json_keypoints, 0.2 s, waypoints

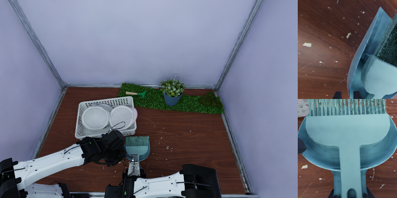R 129 -16 95, 76 0 -64, 1 -100 1, 30. L 179 49 115, 23 -36 -90, 51 -75 43, 16. Camera -107 -77 907, 63 1 -77, 2 -100 0
{"right": {"points": [37.6, -15.5, 172.7, 129.1, 9.2, 95.0, 129.5, -40.8, 95.7]}, "left": {"points": [151.6, 92.2, 223.1, 188.2, 35.3, 122.4, 169.9, 62.1, 107.0]}}

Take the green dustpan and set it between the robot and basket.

{"right": {"points": [37.6, -15.6, 172.7, 129.2, 3.9, 95.1, 129.5, -35.6, 95.6]}, "left": {"points": [153.3, 88.0, 215.0, 191.1, 30.6, 115.1, 172.9, 56.7, 99.5]}}
